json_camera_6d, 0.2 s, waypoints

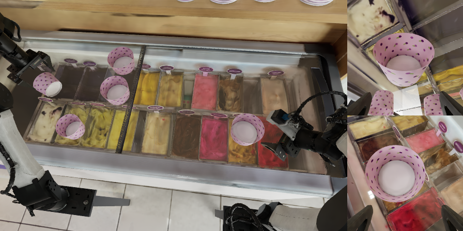R 318 54 652, -46 -11 88, 58 -79 20, 94. L -494 -141 757, 19 48 86, 55 -78 31, 93. Camera 730, -5 -40 -91
{"right": {"position": [0.318, 0.054, 0.652], "rotation": [-0.673, -0.603, -0.427, 0.581, -0.789, 0.200], "gripper": 0.094}, "left": {"position": [-0.494, -0.141, 0.757], "rotation": [-0.815, -0.406, 0.413, 0.546, -0.777, 0.313], "gripper": 0.093}}

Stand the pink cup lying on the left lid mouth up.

{"right": {"position": [0.307, 0.068, 0.656], "rotation": [-0.601, -0.666, -0.441, 0.598, -0.741, 0.304], "gripper": 0.094}, "left": {"position": [-0.494, -0.141, 0.757], "rotation": [-0.815, -0.405, 0.413, 0.545, -0.777, 0.314], "gripper": 0.094}}
